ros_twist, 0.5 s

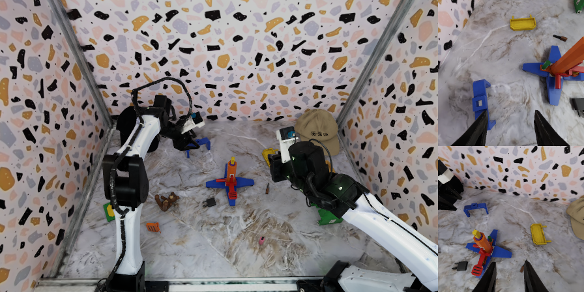R 310 -124 296, 85 23 -48, 27 -96 1, 29. L 489 137 166, 19 -70 -69, -97 -26 -1, 52. Camera -139 70 867, 65 -3 -76, -2 -100 3

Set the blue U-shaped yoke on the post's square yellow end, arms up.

right_twist: {linear: {x: 0.000, y: 0.000, z: 0.000}, angular: {x: 0.00, y: 0.00, z: 0.00}}
right_gripper: {position: 0.030}
left_twist: {linear: {x: 0.043, y: 0.071, z: -0.048}, angular: {x: 0.00, y: 0.00, z: 0.22}}
left_gripper: {position: 0.051}
